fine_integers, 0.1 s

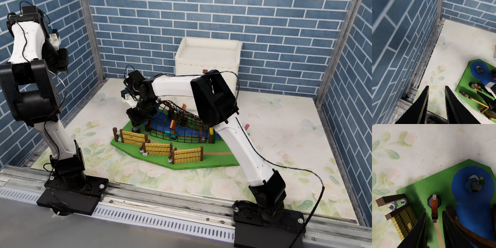R 290 194 78, 26 41 -87, 85 -53 0, 29. L 262 446 290, 54 19 -82, 34 -94 0, 30. Camera -467 -153 704, 77 15 -62, 20 -98 0
28984,19387,7782,-24731,-13682,-6411,2920,26218,44558,28992,-28626,-4987,-9045,3048

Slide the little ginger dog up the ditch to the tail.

29204,19639,7625,-24791,-13605,-6421,2844,26218,44559,28992,-28639,-4992,-9034,3057
